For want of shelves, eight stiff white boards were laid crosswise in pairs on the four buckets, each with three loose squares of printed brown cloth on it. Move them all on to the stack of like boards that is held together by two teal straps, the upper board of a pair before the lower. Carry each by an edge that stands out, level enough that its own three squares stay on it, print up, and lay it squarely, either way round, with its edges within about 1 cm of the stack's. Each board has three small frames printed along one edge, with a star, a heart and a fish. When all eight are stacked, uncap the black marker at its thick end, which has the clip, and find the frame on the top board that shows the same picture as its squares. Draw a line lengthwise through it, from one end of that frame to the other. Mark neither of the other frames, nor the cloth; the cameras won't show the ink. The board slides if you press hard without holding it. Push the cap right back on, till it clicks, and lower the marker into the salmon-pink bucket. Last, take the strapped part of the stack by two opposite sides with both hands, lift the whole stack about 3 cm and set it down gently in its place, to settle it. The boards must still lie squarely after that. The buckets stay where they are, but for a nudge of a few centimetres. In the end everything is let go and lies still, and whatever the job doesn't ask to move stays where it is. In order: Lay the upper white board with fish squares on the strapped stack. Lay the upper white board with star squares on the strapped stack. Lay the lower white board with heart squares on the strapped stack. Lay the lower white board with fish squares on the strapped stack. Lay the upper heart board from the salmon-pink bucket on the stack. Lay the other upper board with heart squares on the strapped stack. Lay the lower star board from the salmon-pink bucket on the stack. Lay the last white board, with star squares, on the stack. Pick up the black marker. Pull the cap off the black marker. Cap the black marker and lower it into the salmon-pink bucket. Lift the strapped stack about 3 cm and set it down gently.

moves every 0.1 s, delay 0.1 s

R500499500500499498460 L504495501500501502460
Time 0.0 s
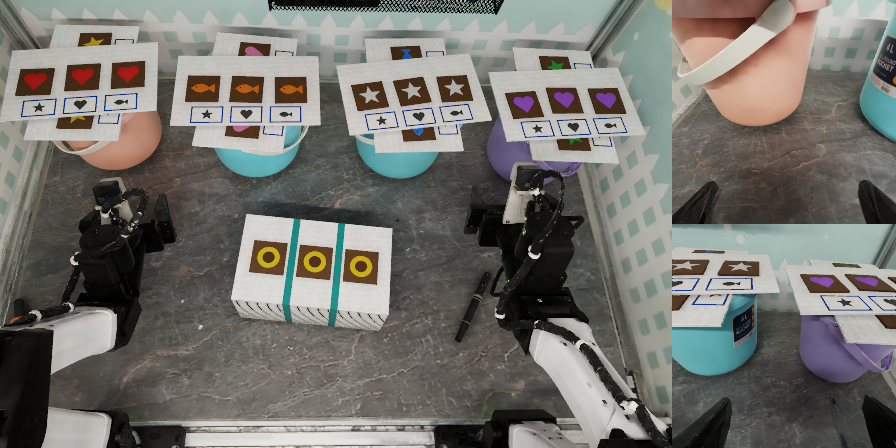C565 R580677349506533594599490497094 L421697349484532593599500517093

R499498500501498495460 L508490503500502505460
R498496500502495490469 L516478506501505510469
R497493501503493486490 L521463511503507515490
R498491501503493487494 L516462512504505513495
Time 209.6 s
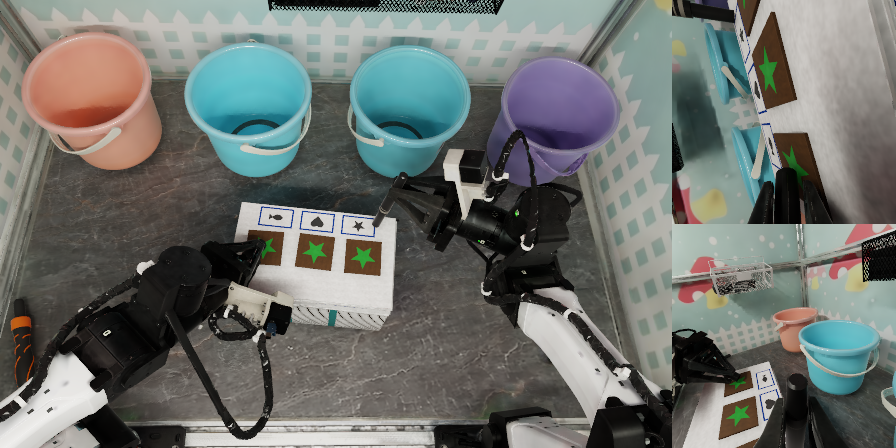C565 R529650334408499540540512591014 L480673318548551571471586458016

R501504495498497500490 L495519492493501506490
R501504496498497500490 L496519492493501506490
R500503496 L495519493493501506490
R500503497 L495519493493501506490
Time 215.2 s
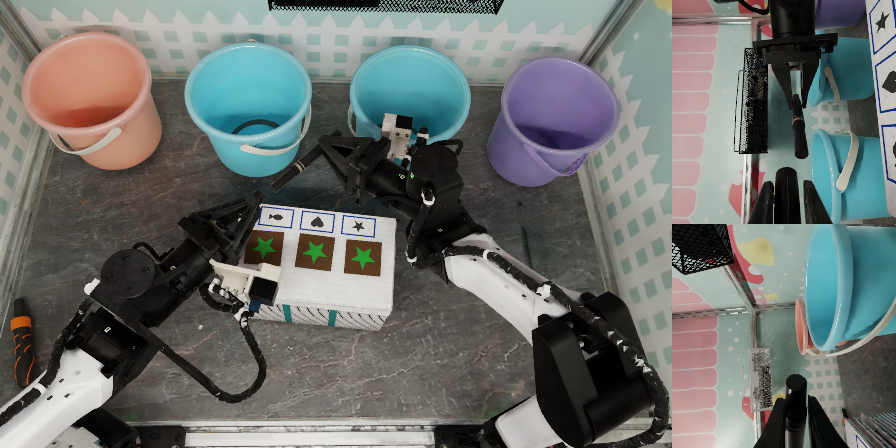C565 R504657356419507558503600492015 L481652327564500577500600501016

R500494500
R500497499
hold
hold
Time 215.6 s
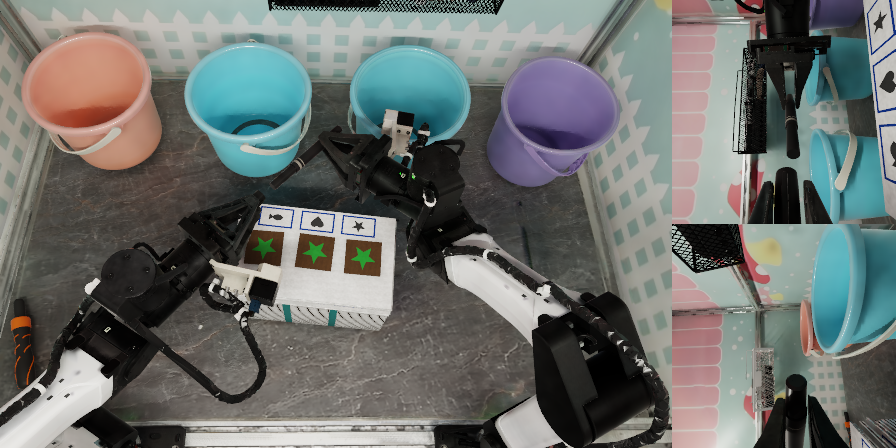C565 R504655357419504559502600496015 L481652327564500577500600500016

hold
L500503501
L499505501
L499505501
L499505501
L500505501
L500505501
L500505500
L500505500
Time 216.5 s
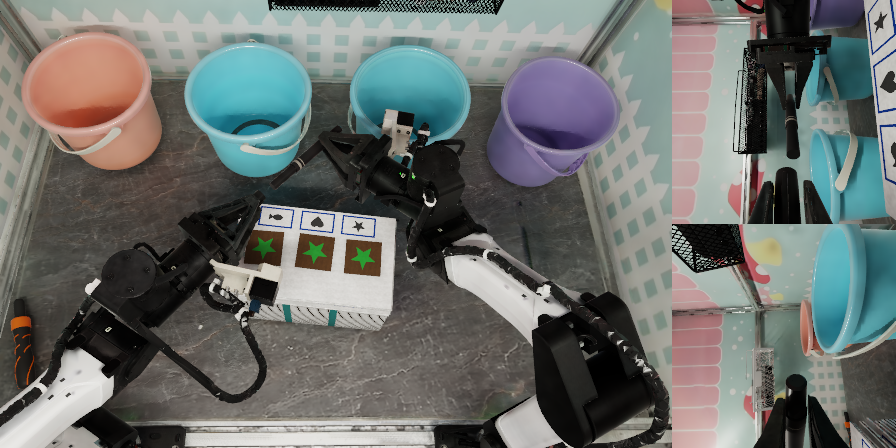C565 R504655357419504559502600496015 L481653327564500577500600500016

L500502500
hold
hold
hold
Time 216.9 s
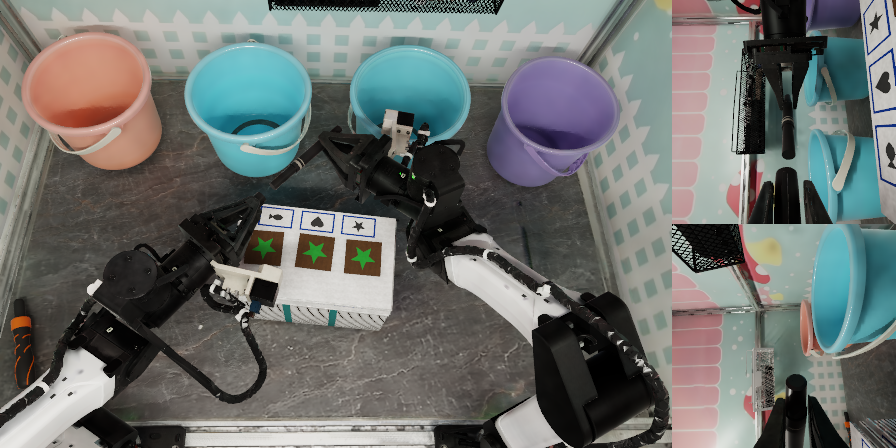C565 R504655357419504559502600496015 L481654327564500577500600500016

L500502500
L499502501
L499502501
L499501501
hold
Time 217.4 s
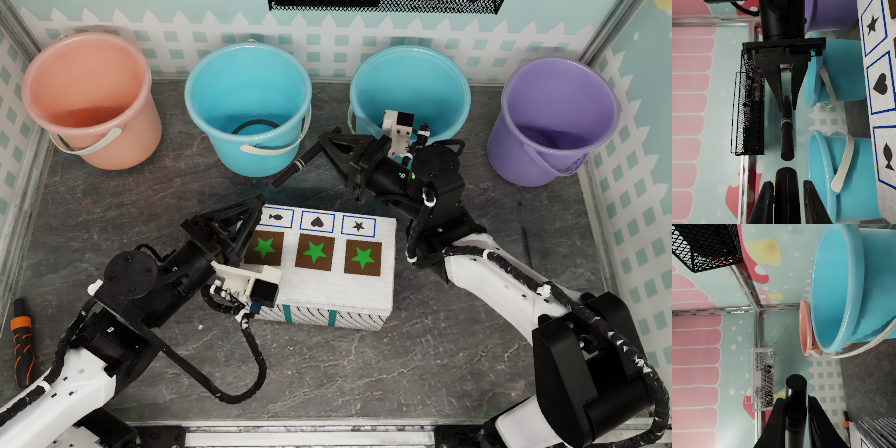C565 R504655357419505559502600495015 L481654327564500577500600500016

L498500501
L498500501
hold
hold
hold
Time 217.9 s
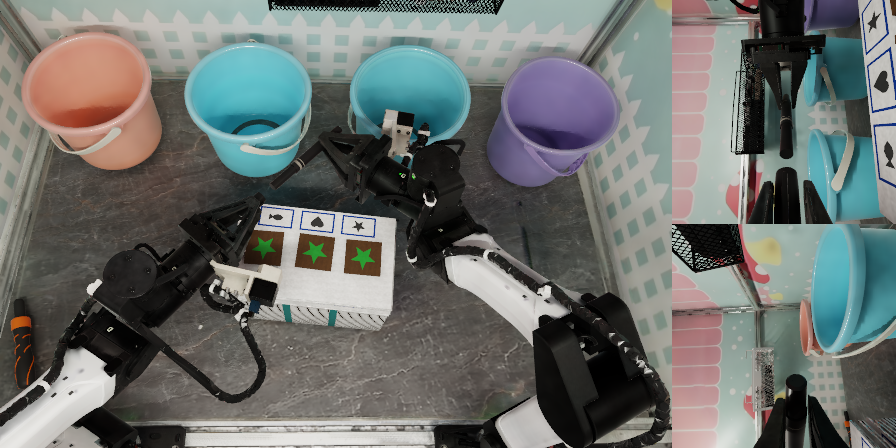C565 R504655357419504559502600495015 L480654327564500577500600500016

R498500498
R495500497500499500490
R493500495
R493501495
R491501494499498500490
R491501494499498500490
R491501494499497500490
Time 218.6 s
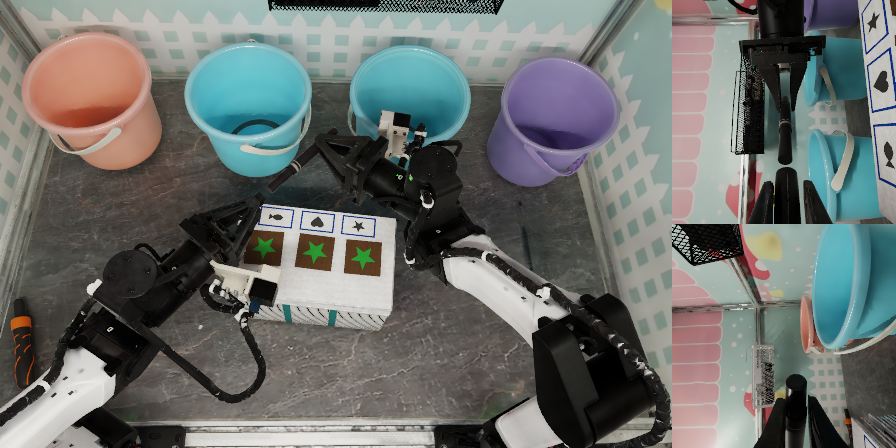C565 R502655355418504557502600496015 L480654327564500577500600500016

R492501495
R492501495
R491500494500498500490
R489500493
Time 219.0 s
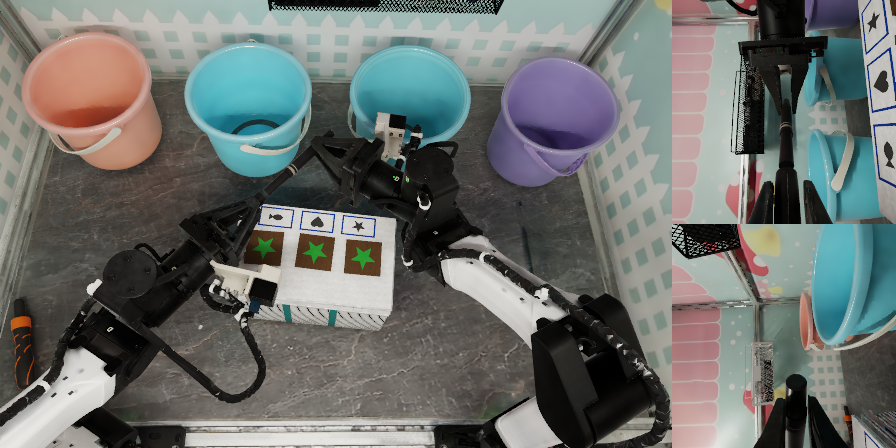C565 R500655354417505556502600495015 L480654327564500577500600500016

R492500494
R492500494500498500490
R492500494
R491501493500497500490
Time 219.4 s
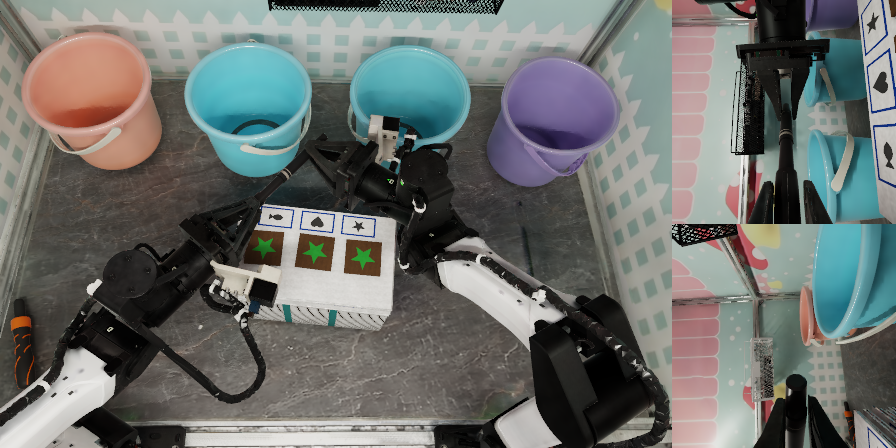C565 R498655352416505554502600495015 L481654327564500577500600500016

R492501494
R492501494
R491501493
R489501492500497500490
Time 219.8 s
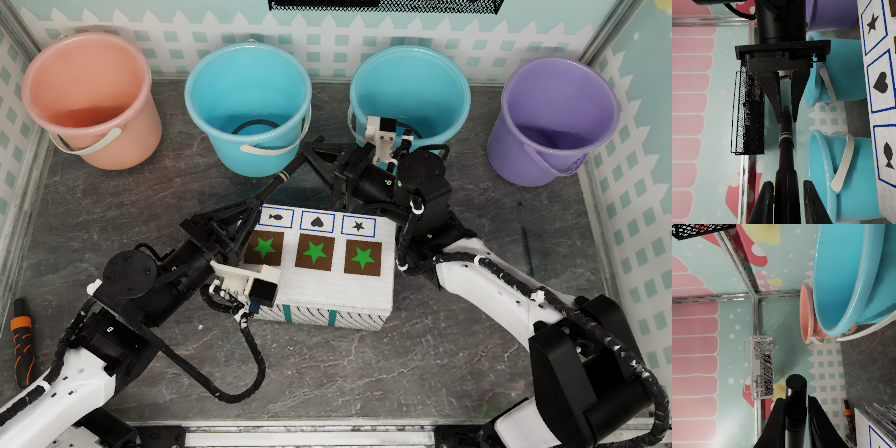C565 R497655352416505553502600495015 L481654327564500577500600500016

R490501493
R493501495
R493501495
R493501495
R493500495
R494501495
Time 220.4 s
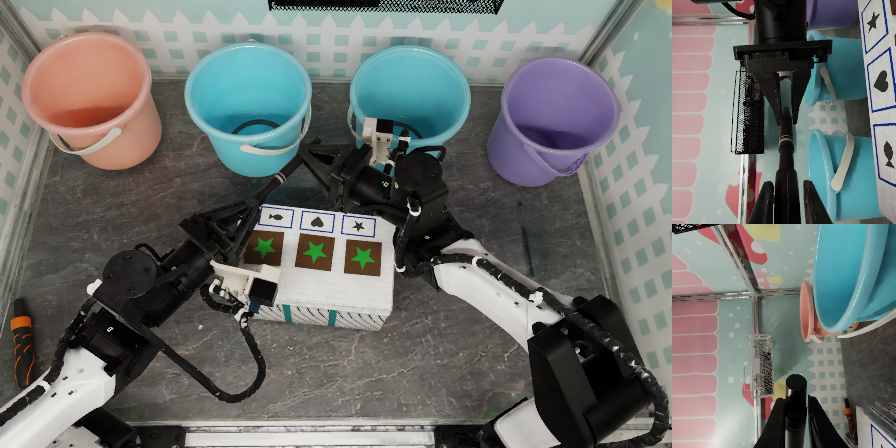C565 R496655351415505553502600495015 L480654327564500577500600500016

R494500495
R494500495
R495501495
R495500496
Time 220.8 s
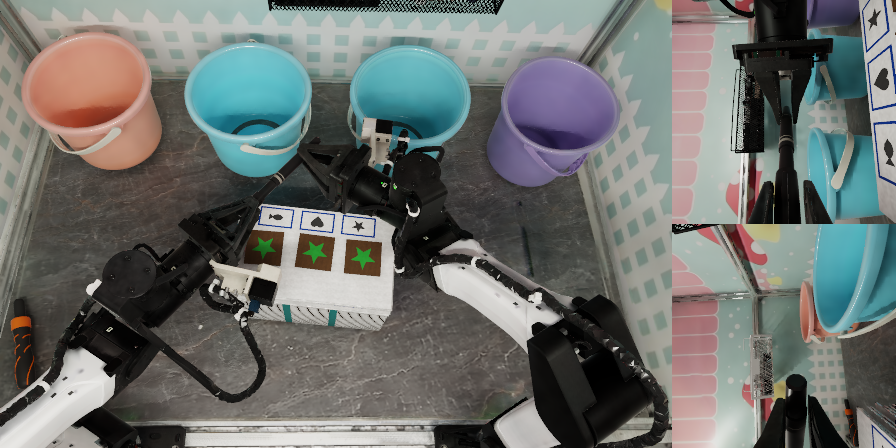C565 R496655351416505554502600495015 L480654327564500577500600500016

R496500496
R496501496
R496501496
R490501490500496500490
R483501485500494500490
R477501476500489500490 L502500500
R476501471499485500490 L503500500
R477501468499482500490 L505500500
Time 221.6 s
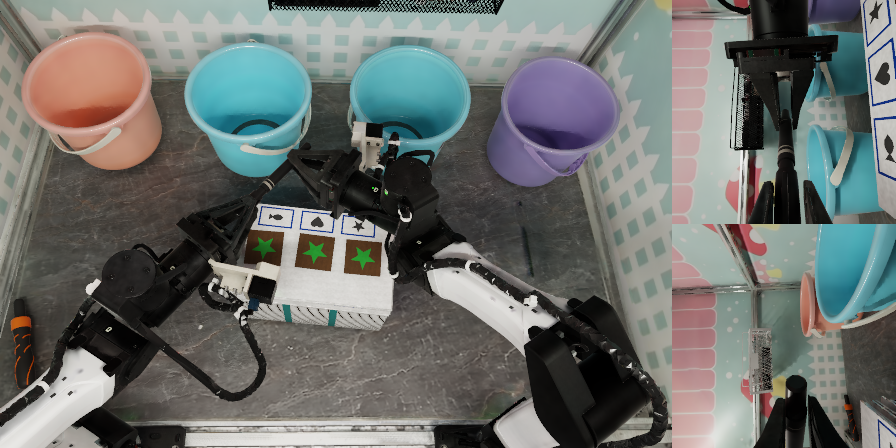C565 R492655348414505551503600496014 L479654328562500578500600500016

R477501463499480500490 L506500500499503500490
R475501459499477500490 L508500502
R473501456498476500490 L511501504499503500490
R474501457498476500490 L512500507
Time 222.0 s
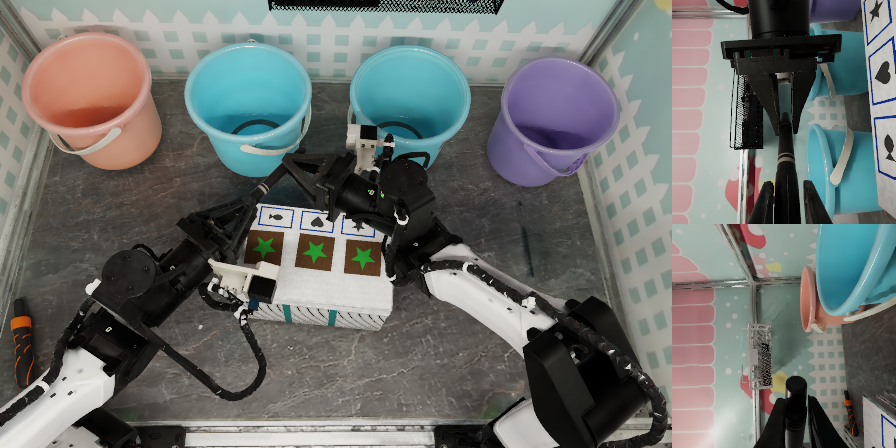C565 R490655346413505549503600496014 L479654328562501579500600499016

R475501457499476501490 L514499508
R474500457499476501490 L513495507
R473499456499476501490 L511494505
R478499465499481501490 L506494499
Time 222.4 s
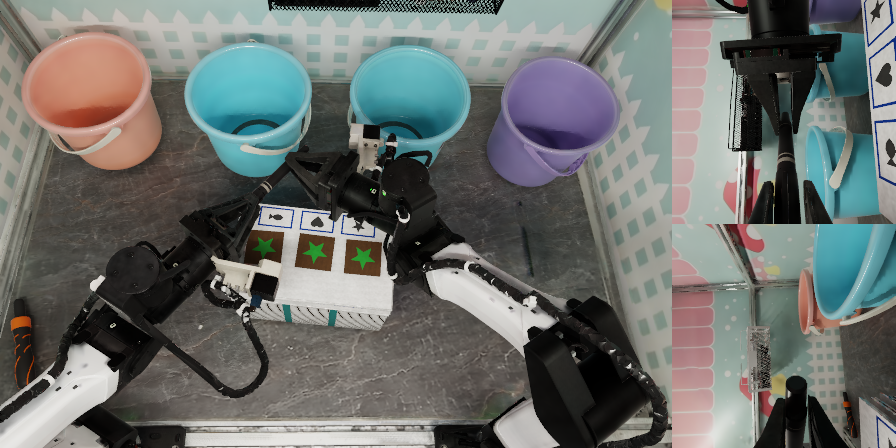C565 R492655347414505550504600495014 L480655329562501578500600499016

R482499473499485501490 L502494495
R484499477500487501490 L501497494
R488498482500490501490 L501498494
R493499488500492501490 L502498496
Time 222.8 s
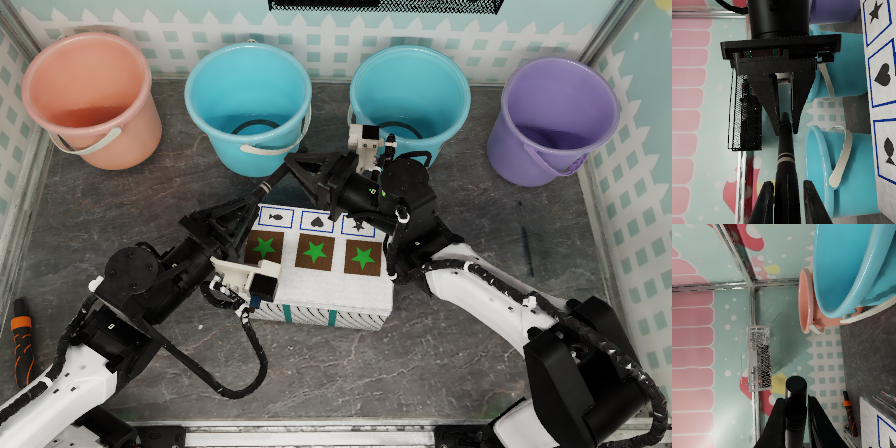C565 R491655347414505550503600495014 L480655329562501578500600499016

R497499492500494501490 L503499497
R499499495500495501490 L503499497501502500490
R501499497500496501490 L503499497
R502499499500498501490 L503499497
R504499501 L503499497
R506499504500500501490 L502499497
R507499505 L502499497
R507499505 L502499497
R507499505 L502499498
R507499505 L502499498
R507499505 L502499498
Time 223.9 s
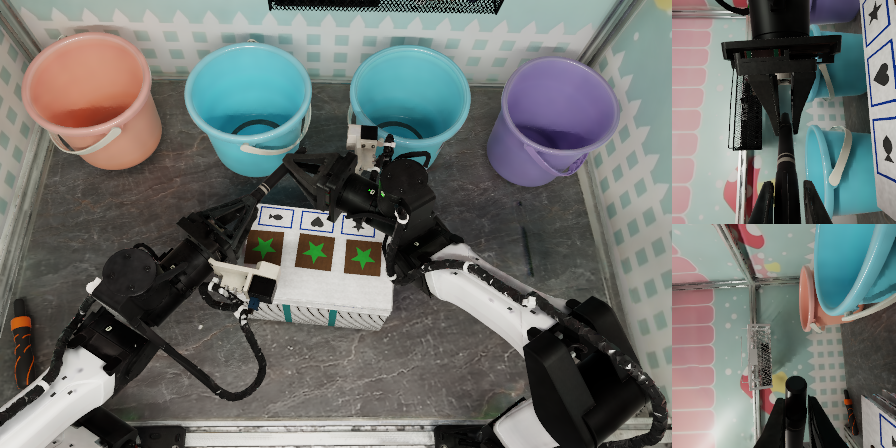C565 R491655346413505549503600495015 L479654328562501578500600499016

R506499505 L502499498
R506499505
R505500506
R505500506500504500490
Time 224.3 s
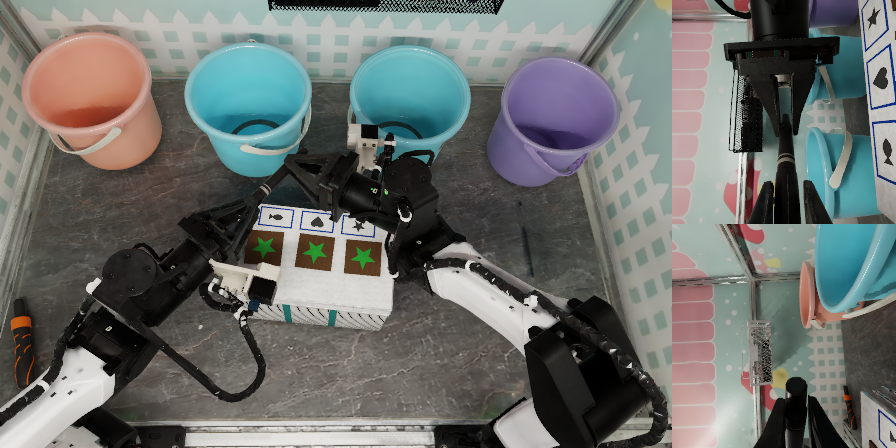C565 R491655346412505547503600495014 L480654328563501577500600499016

R504500506500504500490
R504501506500504500490
R503501505500504500490
R503501505500503500490
R503501504500503500490
R503501504
R502501503
R502501504
R502501504
R502501504
R502501503
R502501503
R502501503
R502501503
R501502503
R501502503
R501502503
R501502502499501500490 L500500500500500500515
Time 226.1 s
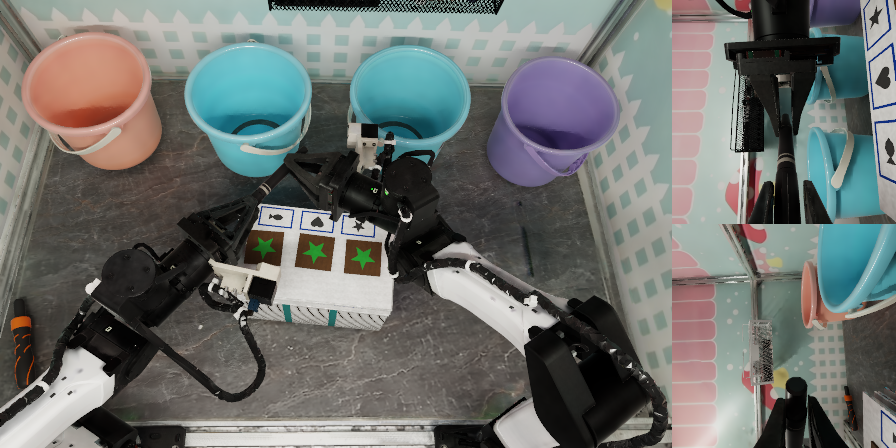C565 R491654346412504547503600496014 L480654327563500577500600500016

R500503500499499500490 L500500500500500500515
R497503502499494500490 L500500499500506500513
R490503498499485499490 L494499505500508500500
R483503496499478498490 L492499507500512500500
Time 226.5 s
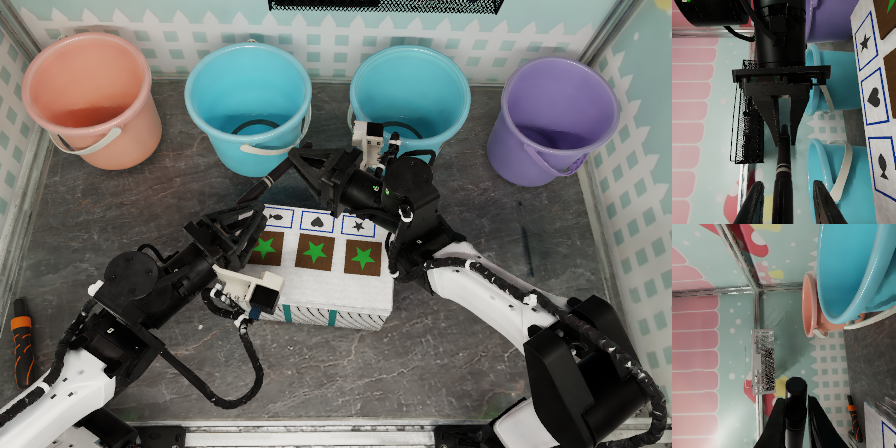C565 R493655349415504552501600495014 L483654325569500572500600500030

R479500492500472499490 L494499507500516500500
R477501486500469498490 L498497505501519500500
R478504483499469498490 L500491503502519499500
R481506481499472497490 L500486503504515498500
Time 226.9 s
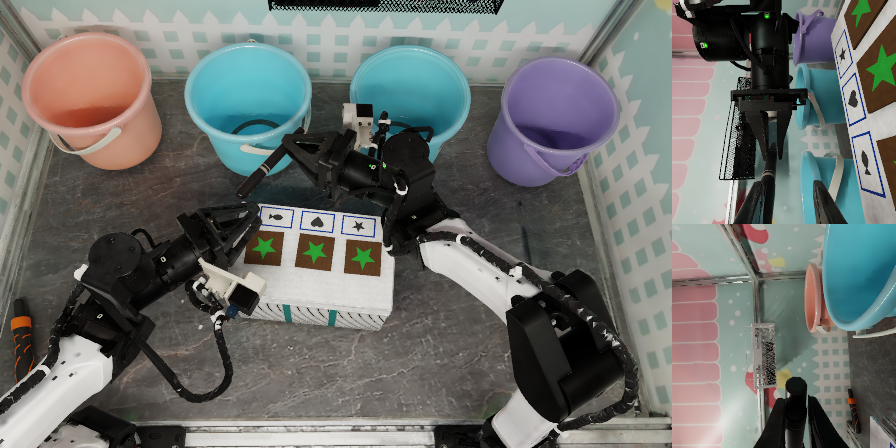C565 R489654354409502541501600496015 L481657325580503559499600496030

R483506479499473497490 L499486503504514498500
R484505480499474497490 L498489505503512498500
R486505481499475497490 L496490508502511499500
R488506481499477497490 L496491508502508499500
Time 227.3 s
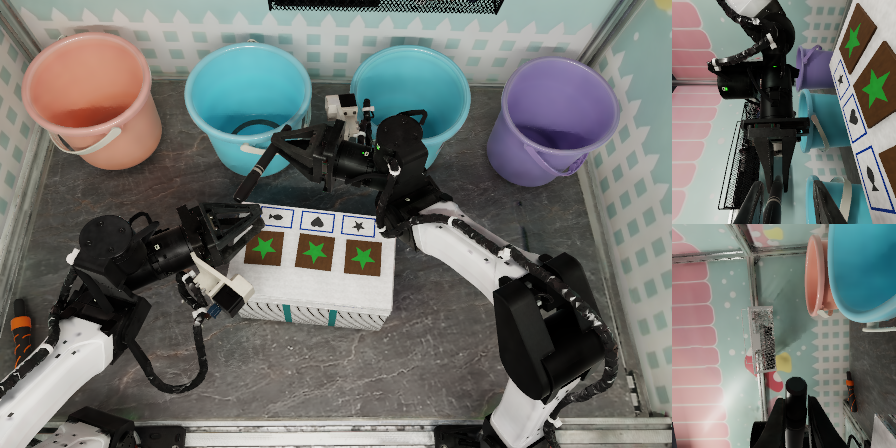C565 R486654354404503529501600495015 L482656324589501545500600498030

R490507480499479497490 L495491509501506499500
R493507480500482497490 L494493510
R495506481500484498490 L493494512
R496505482500486498490 L493495513500496499500
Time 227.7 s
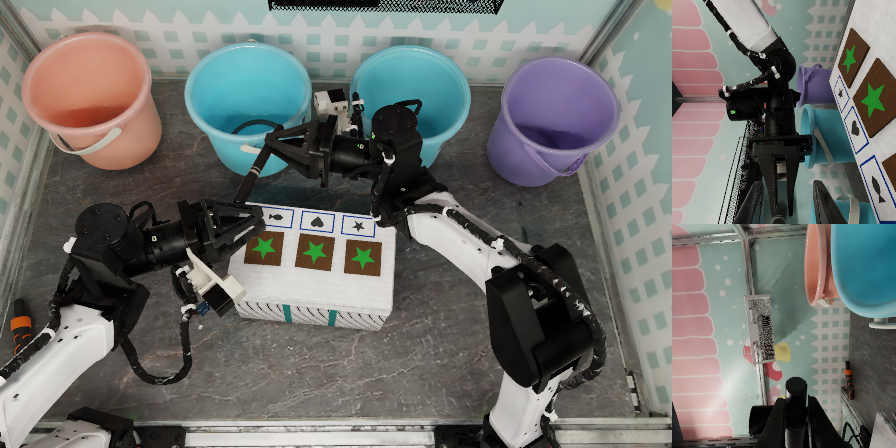C565 R483654354402503519502600495014 L483655322594500533500600500030

R496505483500487498490 L493495515500495499500
R497504484500488498490 L492496516500494499500
R497504485500489498490 L493497514499495499500
R498503487500490499490 L495498510499496500500
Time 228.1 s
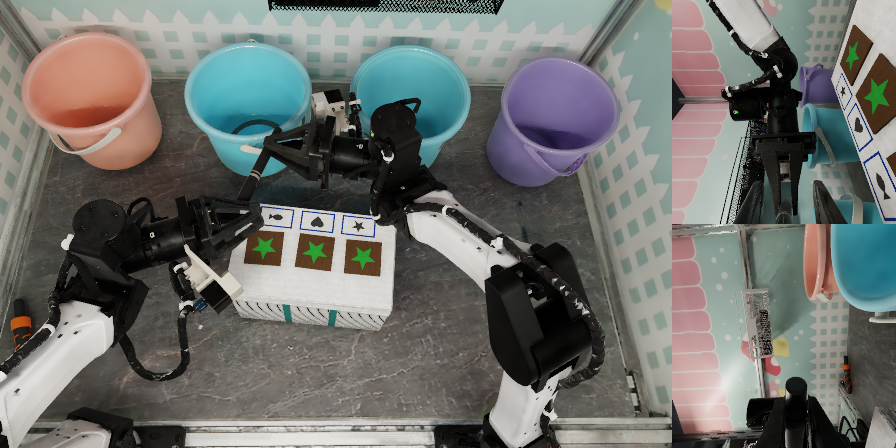C565 R483654353401504515503600495014 L482654324594499534500600500030

R498502489500492499490 L498498506499497500500
R499501491500494500490 L499500504
R499500494500497500490 L499503502
R500499497 L499503501
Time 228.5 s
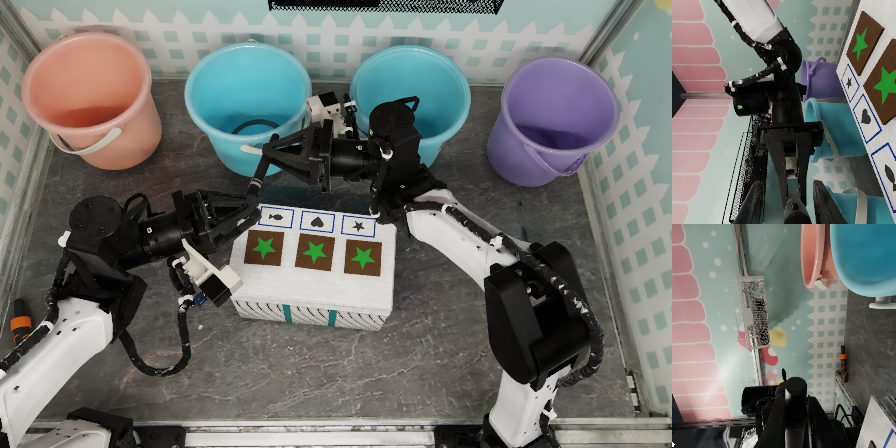C565 R482655350400505509505600495015 L481653326593499536501600501030

L500503500
L500502499
hold
hold
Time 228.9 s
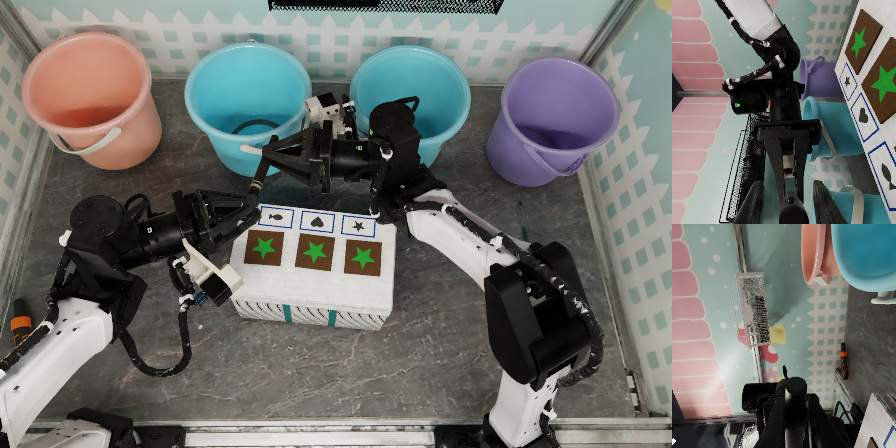C565 R482655349400505507505600496015 L481653326593500537501600499030

hold
hold
hold
L500500499501500500470
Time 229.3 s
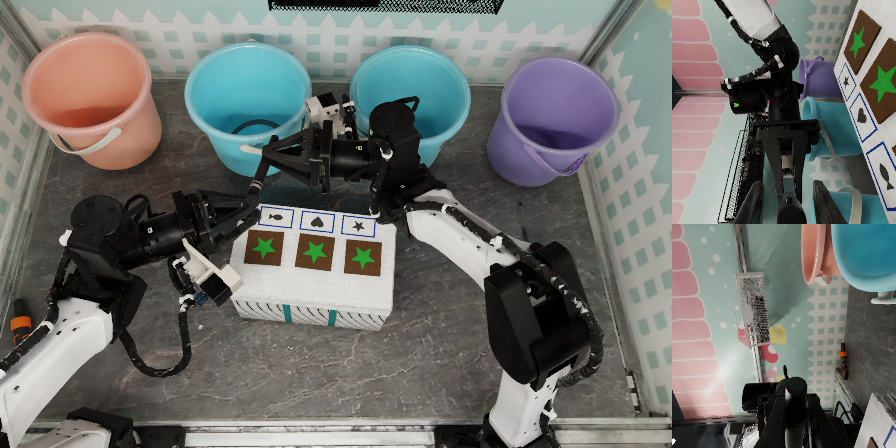C565 R482655349400505507505600496015 L481654326593500537501600499030

L500499499501500500470
L500498499502500500485
L500498499501500500485
L500498499501500500485
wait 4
R500501500500500500540
R500501500499500500540
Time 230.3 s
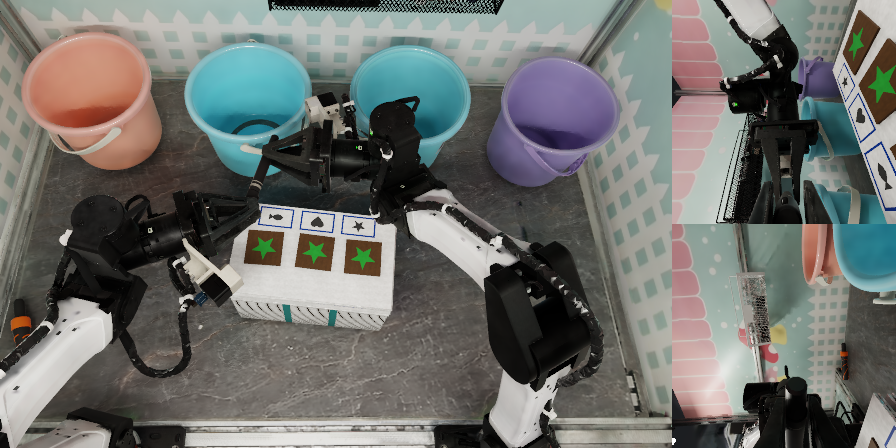C565 R482655349400505507504600496019 L481654326593500537500600498016

R500500500500500500537
R500499500500500500509
L501502501
L501503501
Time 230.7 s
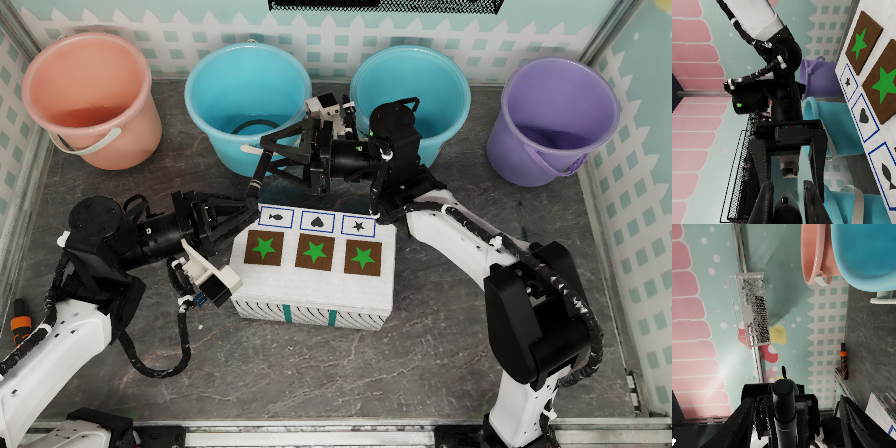C565 R482655349400505507504600495060 L481653326593500537501600500016

L501502501
L500502501
R507497499 L500502501
R514496499 L500502501
R527492497 L501502501
R538487493 L501502501
R536483491
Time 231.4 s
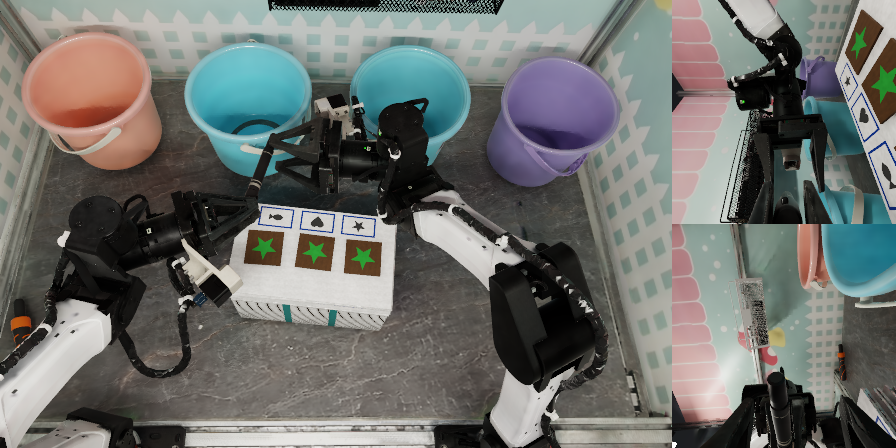C565 R487656351401506510505600494060 L481653326593500537500600500016

R537484487506497500500
R536488484509497498500 L500499500
R528495484507496497500
R525496483512497496500 L498498502499499499490
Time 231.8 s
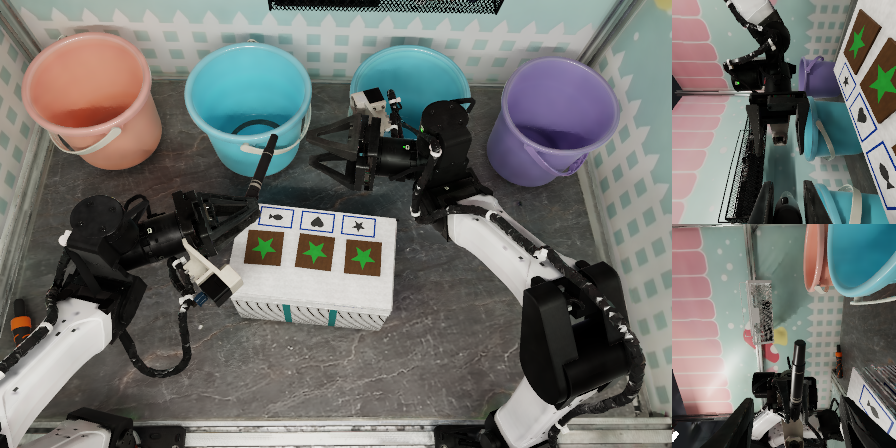C565 R500652350401505512505600500060 L481654326593500537500600499016

R524498482517497495500 L496497504498498498490
R527502479520498493500 L490495511493494497490
R529500479523498492500 L484493518489490495490
R529500479525499492500 L477490524484485493490
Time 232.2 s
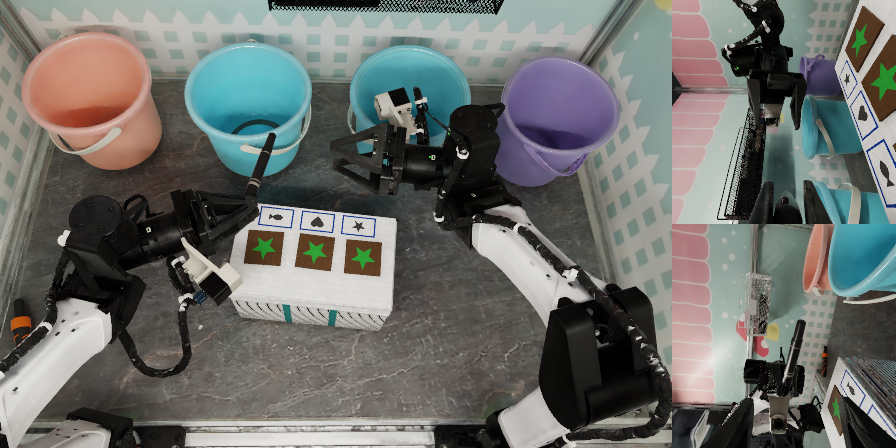C565 R509651346401507514510598517060 L480653327592500539501600497016

R528502478525498491500 L475488527481483491490
R527504477524497491500 L473487527480482489490
R526504477524497490500 L472486526480482488490
R526505476524497490500 L470485526481482487490
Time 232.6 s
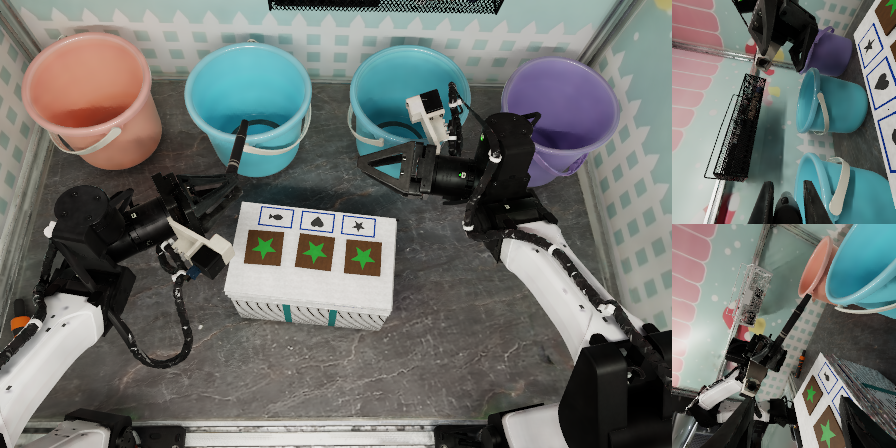C565 R518649342402511519517591539060 L474652334586501552508598484016

R525506475523496490500 L470484525482482486490
R524506474523496490500 L469484524482482485490
R524506474522496490500 L469485523482482485490
R523507472522495490500 L468485523483482484490
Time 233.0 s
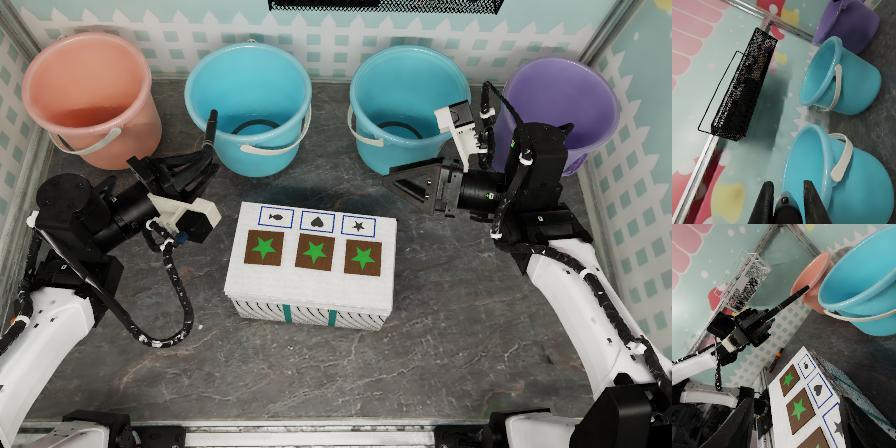C565 R528649337404516524528573563060 L464649343574503568525591469016

R523506472522495490500 L468485523484481483490
R522507471521494490500 L467486522485481482490
R520507470520494490500 L467487522485481482490
R519514470519493491500 L466488522486481481490
